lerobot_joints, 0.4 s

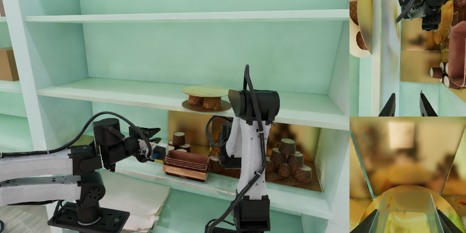R joints 14 102 27 67 23 2, 427 -188 128, 98 -14 -13, -14 -99 1, 74. L joints -53 13 6 8 -20 91, 194 73 219, 84 -54 2, 2 -1 -100, 30. Camera -522 -154 553, 92 21 -34, 23 -97 0
{"right_j1.pos": 14.2, "right_j2.pos": 101.8, "right_j3.pos": 26.7, "right_j4.pos": 66.6, "right_j5.pos": 22.5, "right_j6.pos": 2.3, "right_grip.pos": 80, "left_j1.pos": -53.0, "left_j2.pos": 12.8, "left_j3.pos": 6.1, "left_j4.pos": 7.5, "left_j5.pos": -20.3, "left_j6.pos": 90.6, "left_grip.pos": 32}

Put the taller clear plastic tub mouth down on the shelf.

{"right_j1.pos": 15.1, "right_j2.pos": 100.1, "right_j3.pos": 26.7, "right_j4.pos": 65.7, "right_j5.pos": 23.9, "right_j6.pos": 2.6, "right_grip.pos": 79, "left_j1.pos": -53.0, "left_j2.pos": 12.8, "left_j3.pos": 6.1, "left_j4.pos": 7.5, "left_j5.pos": -20.3, "left_j6.pos": 90.6, "left_grip.pos": 33}
